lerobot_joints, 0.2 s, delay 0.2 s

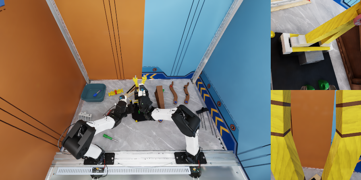R joints 48 114 66 56 41 -4, 440 24 231, 99 12 9, 12 -99 0, 58. L joints -32 84 35 20 3 -44, 347 81 113, 72 -50 -48, -13 -78 62, 26. Camera -129 51 876, 64 1 -76, 0 -100 -1
{"right_j1.pos": 48.3, "right_j2.pos": 113.9, "right_j3.pos": 66.3, "right_j4.pos": 55.6, "right_j5.pos": 41.4, "right_j6.pos": -4.0, "right_grip.pos": 61, "left_j1.pos": -31.8, "left_j2.pos": 83.7, "left_j3.pos": 35.1, "left_j4.pos": 20.4, "left_j5.pos": 2.7, "left_j6.pos": -43.9, "left_grip.pos": 27}

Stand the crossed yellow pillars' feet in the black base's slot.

{"right_j1.pos": 48.1, "right_j2.pos": 114.8, "right_j3.pos": 64.7, "right_j4.pos": 57.8, "right_j5.pos": 41.0, "right_j6.pos": -4.0, "right_grip.pos": 17, "left_j1.pos": -31.8, "left_j2.pos": 83.7, "left_j3.pos": 35.1, "left_j4.pos": 20.4, "left_j5.pos": 2.7, "left_j6.pos": -43.9, "left_grip.pos": 27}
